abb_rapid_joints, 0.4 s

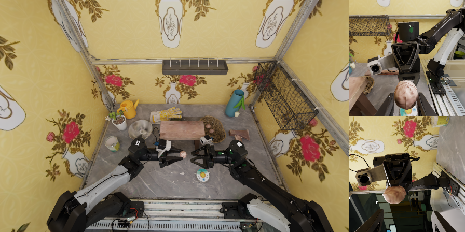R joints 27 60 28 30 -63 93, 178 -46 257, -1 100 -2, -9 -2 -100, 61. L joints -34 63 33 28 56 2, 181 17 277, 0 -100 -2, -100 0 -1, 28. Camera -95 25 890, 63 3 -77, 1 -100 -2
T_ROB_R: MoveAbsJ [27.1,59.7,27.9,29.5,-63.3,93.1], vmax, fine, tool0;
T_ROB_R: g_MoveTo 60.9;
T_ROB_L: MoveAbsJ [-34.3,63.1,33.2,28.1,56.1,2.3], vmax, fine, tool0;
T_ROB_L: g_MoveTo 28.5;

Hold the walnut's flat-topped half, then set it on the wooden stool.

T_ROB_R: MoveAbsJ [27.5,59.4,29.6,30.7,-61.7,93.5], vmax, fine, tool0;
T_ROB_R: g_MoveTo 60.1;
T_ROB_L: MoveAbsJ [-34.3,63.1,33.2,28.0,56.1,2.3], vmax, fine, tool0;
T_ROB_L: g_MoveTo 17.8;
